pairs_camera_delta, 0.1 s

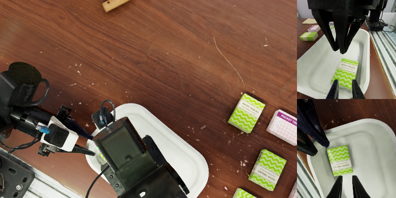R -40 112 670, -19 -4 98, 83 -55 14, 15. L -116 96 690, 87 45 22, -43 89 -13, 20. Camera 774, 0 -21 -98

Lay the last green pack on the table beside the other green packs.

R: position x=-4 y=+5 z=+9 rotation rx=-4.4 ry=+5.3 rz=+10.2 grip=-1 | L: position x=-4 y=+2 z=+13 rotation rx=-0.3 ry=-3.8 rz=-0.8 grip=+1
